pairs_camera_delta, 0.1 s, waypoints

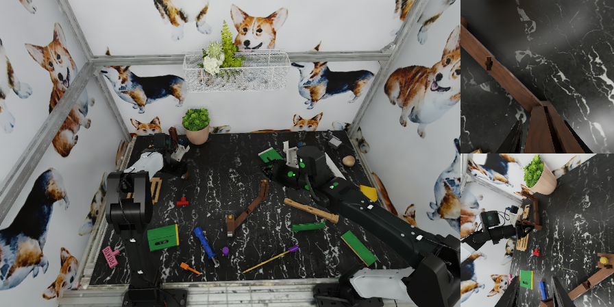R 112 51 782, -68 -16 72, 63 38 68, 34. L -212 68 1029, 24 22 95, 89 33 -30, 40. Camera 891, -1 -64 -76

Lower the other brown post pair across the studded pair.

R: position x=+0 y=+0 z=+0 rotation rx=-0.1 ry=+0.5 rz=+0.1 grip=+1 | L: position x=+4 y=-1 z=+3 rotation rx=+1.0 ry=-0.2 rz=-0.1
